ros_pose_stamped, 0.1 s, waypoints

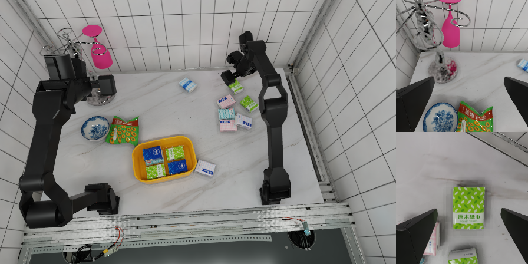R 540 -244 73, 26 12 -96, 47 -88 1, 79. L 350 306 306, 79 1 -62, 1 -100 -1, 86. Camera -169 -16 893, 47 -3 -88, -6 -100 0
right_pose: {position: {x: 0.5397, y: -0.2442, z: 0.0725}, orientation: {x: -0.959, y: -0.242, z: -0.142, w: 0.028}}
right_gripper: {position: 0.0794}
left_pose: {position: {x: 0.3505, y: 0.3060, z: 0.3061}, orientation: {x: -0.899, y: -0.003, z: -0.438, w: 0.007}}
left_gripper: {position: 0.0860}

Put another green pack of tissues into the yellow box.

right_pose: {position: {x: 0.5419, y: -0.2456, z: 0.0319}, orientation: {x: -0.959, y: -0.243, z: -0.145, w: 0.028}}
right_gripper: {position: 0.0800}
left_pose: {position: {x: 0.3504, y: 0.3060, z: 0.3062}, orientation: {x: -0.899, y: -0.003, z: -0.439, w: 0.007}}
